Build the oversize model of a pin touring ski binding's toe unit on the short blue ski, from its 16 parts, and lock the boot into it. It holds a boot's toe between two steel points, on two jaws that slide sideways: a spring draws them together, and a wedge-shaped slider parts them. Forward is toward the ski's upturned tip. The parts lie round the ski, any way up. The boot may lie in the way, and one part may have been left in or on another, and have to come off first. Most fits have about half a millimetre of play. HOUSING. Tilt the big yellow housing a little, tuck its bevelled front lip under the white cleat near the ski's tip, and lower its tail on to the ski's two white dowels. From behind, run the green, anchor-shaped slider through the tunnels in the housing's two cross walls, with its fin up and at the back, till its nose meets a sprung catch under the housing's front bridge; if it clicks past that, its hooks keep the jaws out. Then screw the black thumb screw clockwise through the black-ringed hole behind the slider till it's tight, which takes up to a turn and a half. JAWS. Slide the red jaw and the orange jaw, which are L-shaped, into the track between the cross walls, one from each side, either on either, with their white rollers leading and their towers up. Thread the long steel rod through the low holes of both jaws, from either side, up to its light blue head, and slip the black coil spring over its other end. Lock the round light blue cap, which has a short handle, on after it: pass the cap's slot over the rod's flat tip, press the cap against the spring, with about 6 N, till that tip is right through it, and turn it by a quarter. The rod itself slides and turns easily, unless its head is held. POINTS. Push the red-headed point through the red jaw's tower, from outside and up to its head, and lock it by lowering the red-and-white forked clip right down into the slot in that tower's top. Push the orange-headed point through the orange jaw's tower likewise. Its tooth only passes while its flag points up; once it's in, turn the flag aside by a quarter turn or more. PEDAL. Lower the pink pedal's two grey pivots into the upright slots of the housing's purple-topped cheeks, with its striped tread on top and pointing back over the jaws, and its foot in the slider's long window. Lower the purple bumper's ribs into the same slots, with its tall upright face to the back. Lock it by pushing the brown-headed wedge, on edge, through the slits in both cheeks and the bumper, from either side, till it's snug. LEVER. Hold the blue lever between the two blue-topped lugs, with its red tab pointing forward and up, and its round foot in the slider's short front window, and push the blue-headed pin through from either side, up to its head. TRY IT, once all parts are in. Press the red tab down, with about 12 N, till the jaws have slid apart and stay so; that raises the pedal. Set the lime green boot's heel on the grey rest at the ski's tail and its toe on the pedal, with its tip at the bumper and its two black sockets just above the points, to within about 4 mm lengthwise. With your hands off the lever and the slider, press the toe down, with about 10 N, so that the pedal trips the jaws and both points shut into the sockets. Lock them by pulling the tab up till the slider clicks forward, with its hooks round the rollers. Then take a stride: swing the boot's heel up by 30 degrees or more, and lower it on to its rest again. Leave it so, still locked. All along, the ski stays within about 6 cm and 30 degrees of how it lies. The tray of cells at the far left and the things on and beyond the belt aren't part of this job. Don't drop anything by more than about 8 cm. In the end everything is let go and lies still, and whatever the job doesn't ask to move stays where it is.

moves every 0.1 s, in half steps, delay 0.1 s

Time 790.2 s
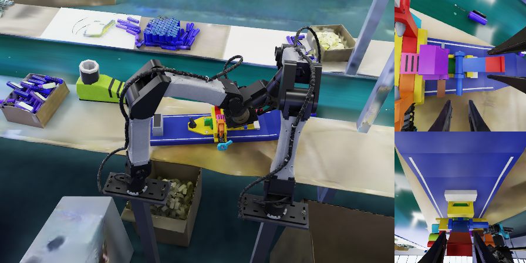C548 R556720470456590498505501400038 L543716456523582553595468507025

L500504498
L498504498
L498504498
L498504498
L498504498
L498504498
L498504498
L498504498
L498504498
L498504498
L498504498
L495492491
L493480481498502502500
L486460476499504504500
L482442476501506504500
L464426491503506504500
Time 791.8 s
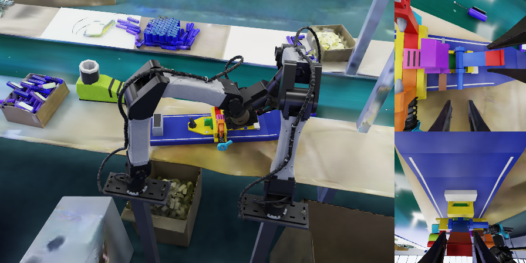C548 R556720470456590498505501400038 L541712452524582552595470504025

L448422504505508503500
L420430518507512509500
L402440531508518511500
L375456543509522517500
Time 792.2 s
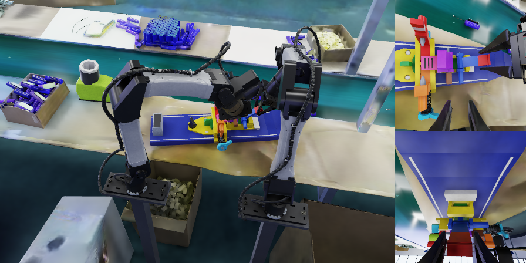C548 R556720470456590498505501400038 L533700454527579554595468499025

L361468545509528521500
L353474547509534521500
L353476545509540521500
L365486541509544521500
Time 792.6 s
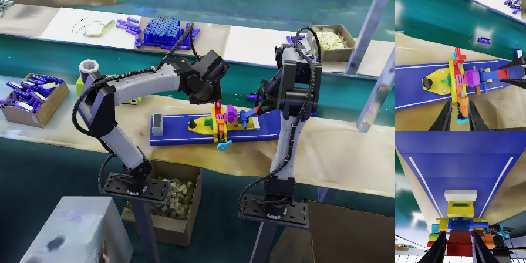C548 R556720470456590498505501400038 L504693466525577558596475491025

L380492536507548521500
L397500530507550519500
L407502528507550517500
L413500525506550513500
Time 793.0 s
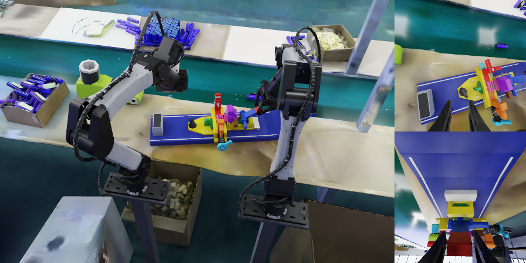C548 R556720470456590498505501400038 L481692474524577559597485480025

L415494527508550511500
L412490532509550509500
L409482540513552508500
L398472550517554507500
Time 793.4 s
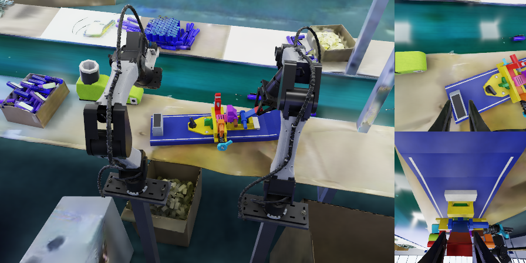C548 R556720470456590498505501400038 L463693479526579556595490470025

L389468553520558509500
L381470557522558509500
L379474555524560509500
L390480549523556507500
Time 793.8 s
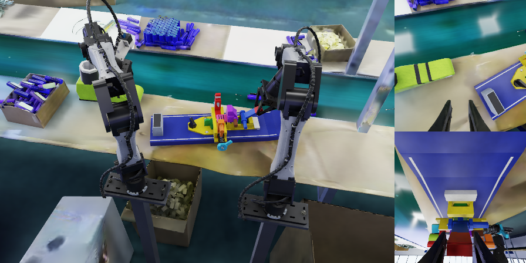C548 R556720470456590498505501400038 L438691489530578555589499454025

L400482546521552505500
L423486536518546501500
L438490530516540500500
L432498529516536498500
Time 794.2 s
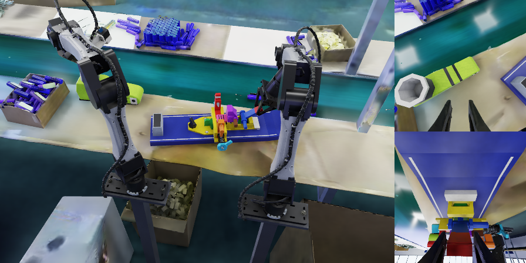C548 R556720470456590498505501400038 L419690497535576554578508438025

L416504535516534498500
L403514539516532498500
L402526537514532496500
L437526522509528493500
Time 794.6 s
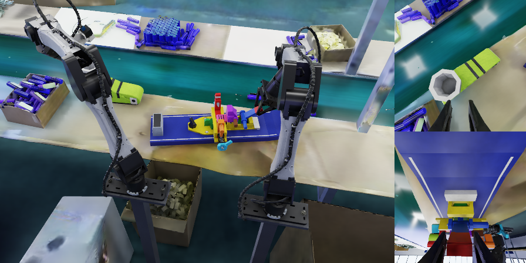C548 R556720470456590498505501400038 L399692505537575554568518429025

L465520511506522489500
L492514501506518487500
L497508505508514489500
L501518508506510485500
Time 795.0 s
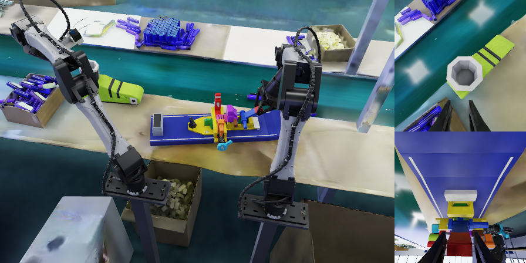C548 R556720470456590498505501400038 L392695508539575553560522424025

L506528511501506482500
L511526508501504482500
L513516504501502482500
L514506502502502484500
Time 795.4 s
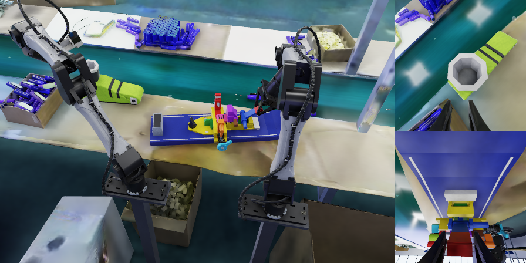C548 R556720470456590498505501400038 L391699509541575551559521422025

L513502504504500485500
L513502504504500485500
L513502504504500485500
L511498504504500487500
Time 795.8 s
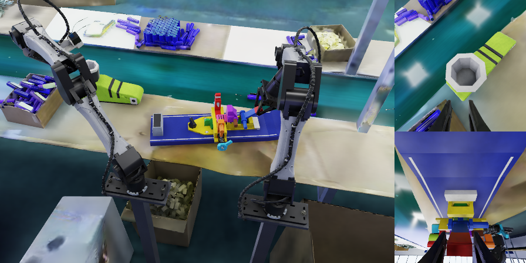C548 R556720470456590498505501400038 L392699510543573552560520422025

L509500503502500490500
L504504499501500492500
L502506498
L500504498
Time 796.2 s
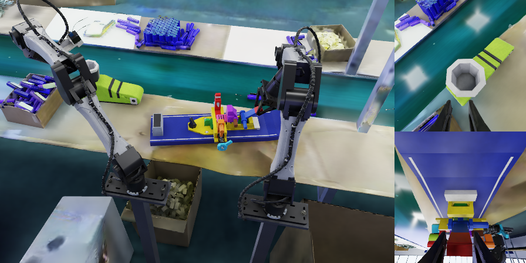C548 R556720470456590498505501400038 L393699510546571553560519422025

L497502496
L497502496
L496500499
L498500498
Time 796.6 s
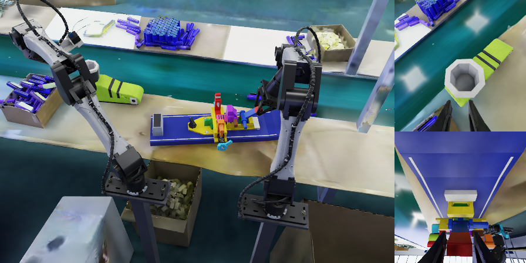C548 R556720470456590498505501400038 L393699510547571553560518422025

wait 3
R500496500501500496500
R500492500501500492500
R500490500502500488500
R496484501502500486500
R494478501504500485500
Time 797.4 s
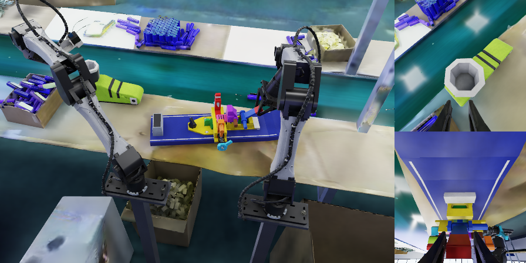C548 R556720470460592497506499400038 L393699510547571553560518422025

R496472503506500485500
R499466504506500483500
R501460506507500483500
R501460506509500482500
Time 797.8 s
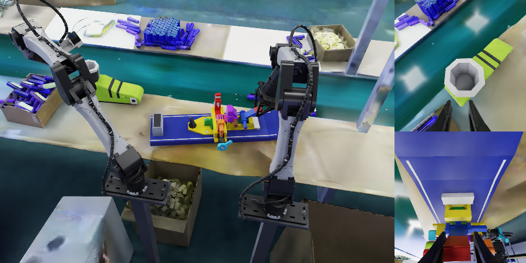C548 R555720470467594495507497400038 L393699510547571553560518422025

R500462502510502484500
R500464502510502484500
R500462502510500484500
R498464502508500485500
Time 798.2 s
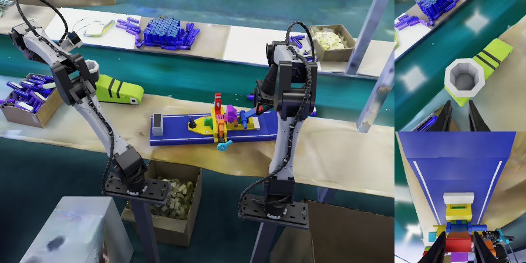C548 R555719470473596496507497400038 L393699510547571553560518422025

R499462504510500484500
R501464504510502488500
R501466504511502492500
R503466504509502495500
